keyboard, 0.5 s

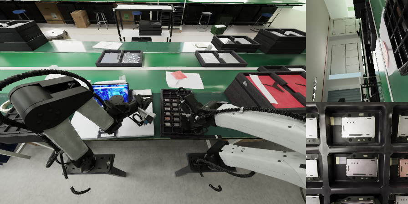R 192 533 259, 2 95 30, 100 0 -6, 28. L -5 426 358, 82 2 57, -8 99 7, 22. Camera 558, 1 79 62, 100 -1 0

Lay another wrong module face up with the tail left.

R> f1 i1 j1 z15
